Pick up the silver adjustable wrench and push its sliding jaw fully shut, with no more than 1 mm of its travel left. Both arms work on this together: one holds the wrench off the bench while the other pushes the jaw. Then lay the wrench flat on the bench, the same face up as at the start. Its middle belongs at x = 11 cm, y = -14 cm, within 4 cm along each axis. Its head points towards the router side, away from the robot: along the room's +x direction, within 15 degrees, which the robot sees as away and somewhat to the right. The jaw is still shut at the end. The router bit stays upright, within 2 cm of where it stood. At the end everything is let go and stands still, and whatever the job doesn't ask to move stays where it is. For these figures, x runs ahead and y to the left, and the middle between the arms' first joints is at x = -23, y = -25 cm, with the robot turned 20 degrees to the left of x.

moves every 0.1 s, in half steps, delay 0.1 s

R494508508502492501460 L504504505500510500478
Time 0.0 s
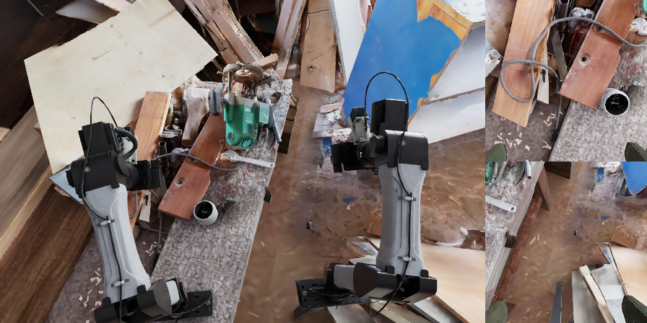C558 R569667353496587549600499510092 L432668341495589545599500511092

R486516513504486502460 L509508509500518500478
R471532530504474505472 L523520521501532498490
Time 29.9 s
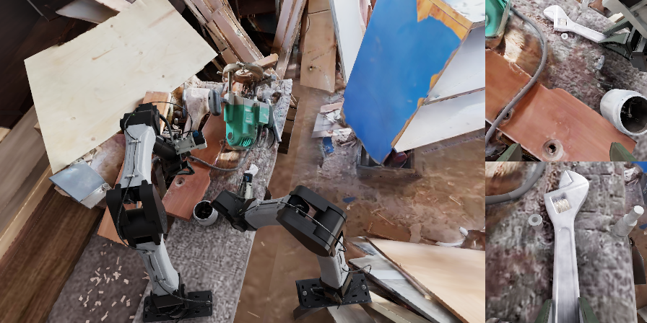C558 R500743361509569572599503484021 L457701371548587511526498403069

R535514498503506486490
R532514499503506486490
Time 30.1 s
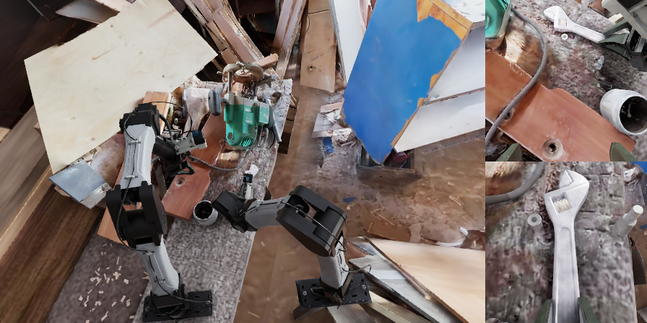C558 R500743361509569572599503484021 L457701371547587511526498403069

R532512499503506486490
R532512499503506486490
R532512499503506486490
R532512499503506486490
R532512499503506486490
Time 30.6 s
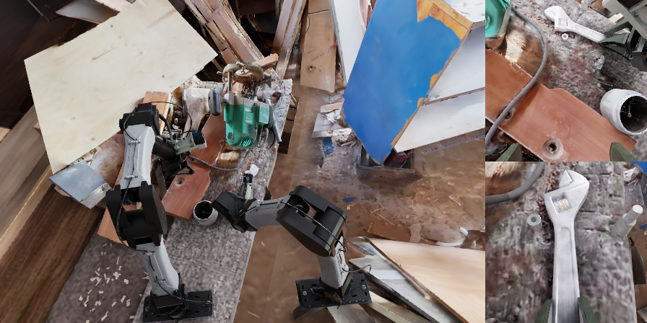C558 R501743361510568572599503484021 L457701371547587511526498403069

R530512500504506488490
R521508500503504490490
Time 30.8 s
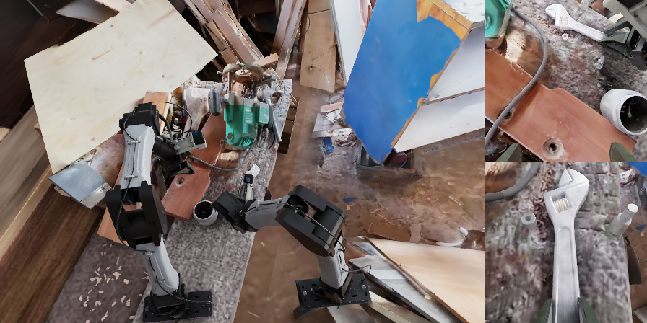C558 R502744361512568573599500483021 L457701371547587511526498403069

R513504500501504494490
R512504499501502494490
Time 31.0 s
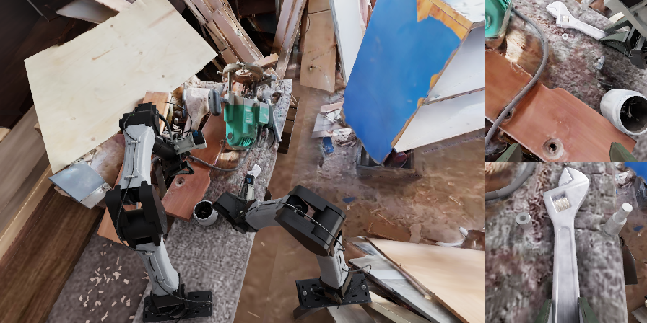C558 R502744361513568573598500483021 L457701371547587511526498403069

R512504499503502495490
R509504500503502495490
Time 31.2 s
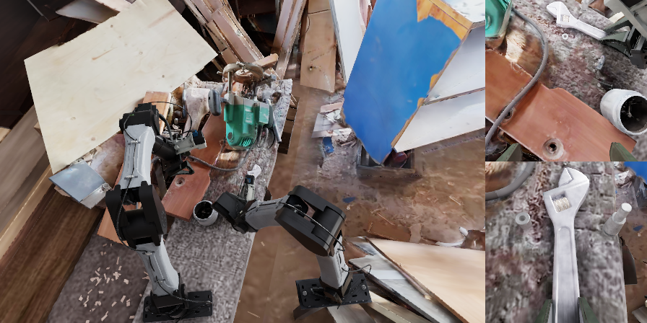C558 R503744361513568573598500482021 L457701371547587511526498403069

R512504499501502494490
R506502501499500497525
R498500499500498500525
R498500499500498500519
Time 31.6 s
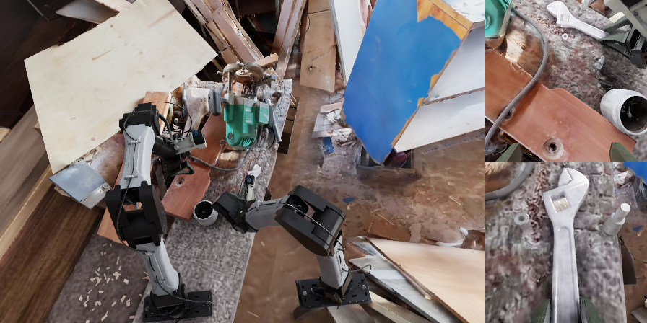C558 R503744361513567573598500482044 L457701371547587511526498403069

hold
R491464504502498505500
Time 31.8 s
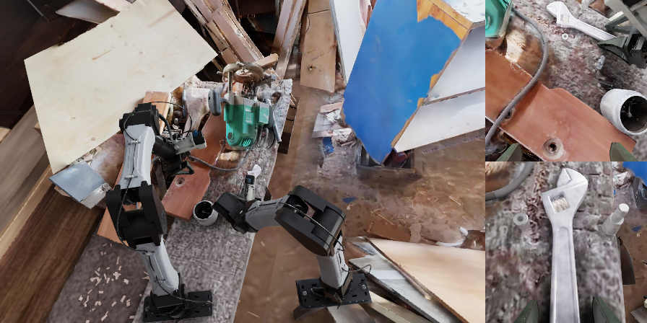C558 R503744361513567573598500482044 L457701371547587511526498403069

R486428509504498509500
R481386506507498513500
R468350508512498520500
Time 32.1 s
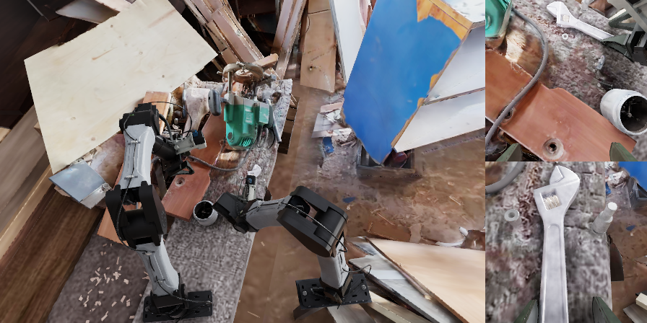C558 R506742359517569570598494482044 L457701371547587511526498403069

R460334503515500524500
R457338491515500524500
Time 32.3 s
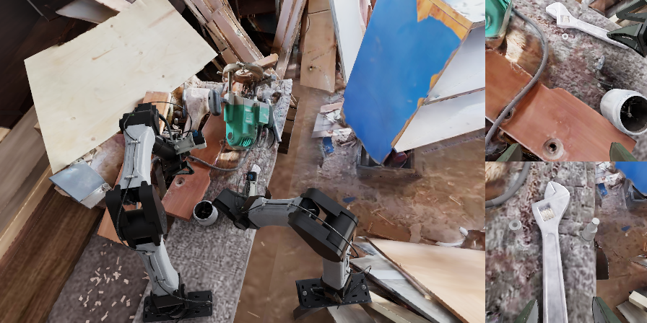C558 R505731358516569570598495482044 L457701371547587511526498403069

R462384486512500520500
R471418491509500516500
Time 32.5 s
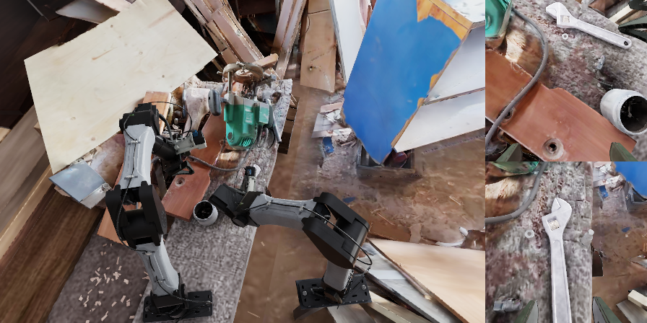C558 R503724356514569571599497483044 L457701371547587511526498403069

R480442494508502511500
R482448500510502512500
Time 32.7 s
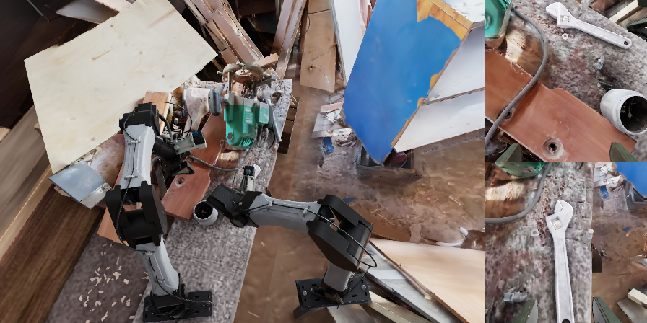C558 R504723354516570569598495483044 L457701371547587511526498403069

R476446507512500516500
R476446510512500516500
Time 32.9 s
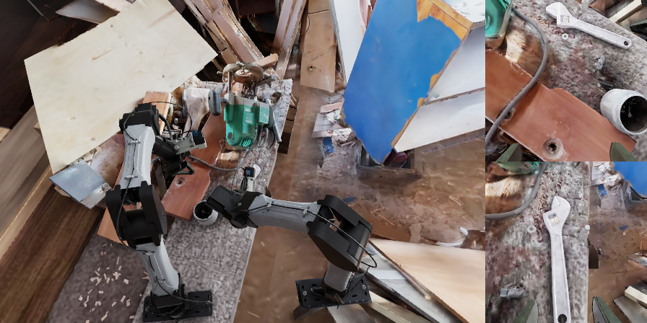C558 R504723354516570569598495483044 L457701371547587511526498403069

R478446511513500514500
R478446511513500514500
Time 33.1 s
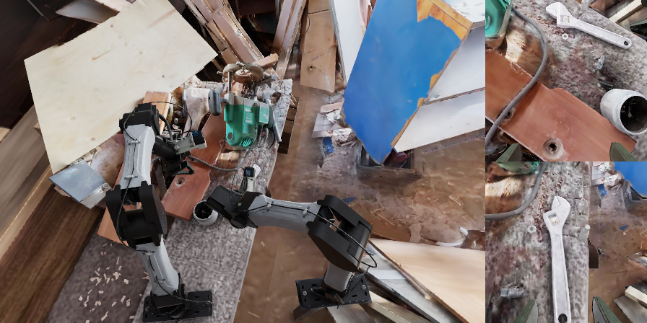C558 R504723354516570569598495482044 L457701371547587511526498403069

R478446511511500513500
R478448511510500515500
R476448510512500516500
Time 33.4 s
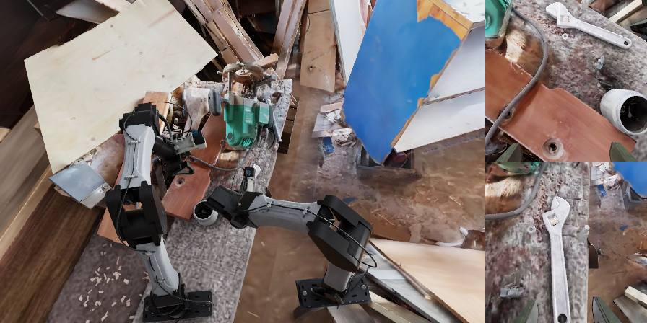C558 R504723354516570569598494482044 L457701371547587511526498403069

R476448510512500516500
R478448511512500516500
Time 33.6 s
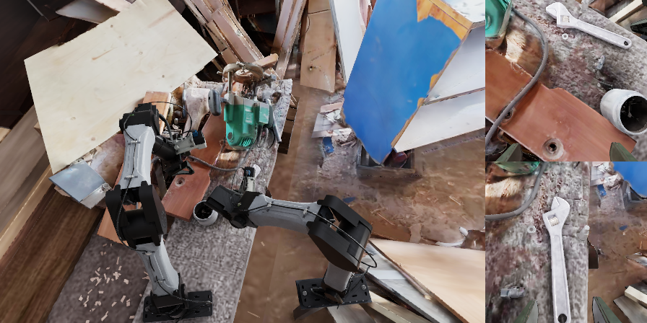C558 R504723354516570569598495482044 L457701371547587511526498403069

R478448511510500515500
R478450511511500513500
R478448511512500516500
R478450511512500516500
R478450511511500513500
R478450511511500513500
R478450511511500513500
R478450511511500513500
R478450511511498513500
R478450511511498513500
R478450511511498513500
R478450511511498513500
R478450511511498513500
R478450511511500513500
R478450511511498513500
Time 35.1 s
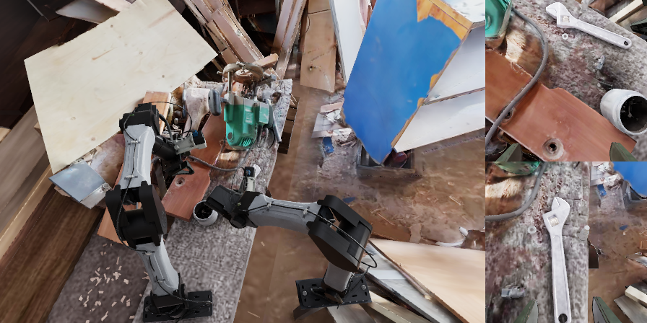C558 R503722354516570570598496482044 L457701371547587511526498403069

R482456508511498513500
R485460508510500512500
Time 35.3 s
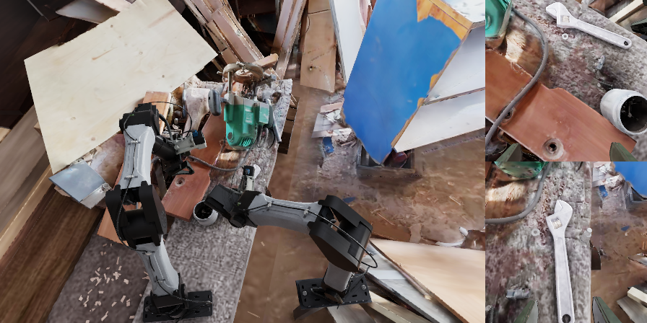C558 R503721354515570570598497482044 L457701371547587511526498403069

R486464506509500509500
R486466506509500509500
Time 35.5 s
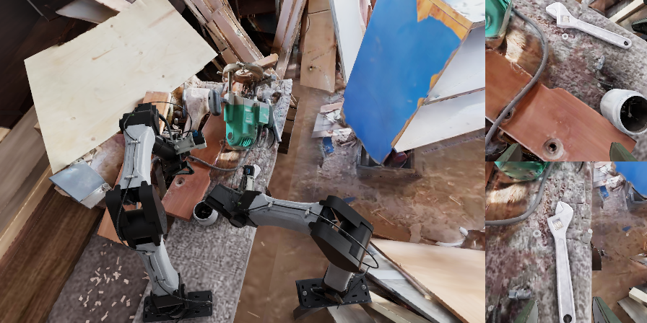C558 R503721354515569570598497482044 L457701371547587511526498403069

R486466506509500509500
R487466507509500509500
R487466507507500508500
R487466507507500508500
R487466507509500509500
R487468507509500509500
R487468507507500508500
R487468507507500508500
R487468507507500508500
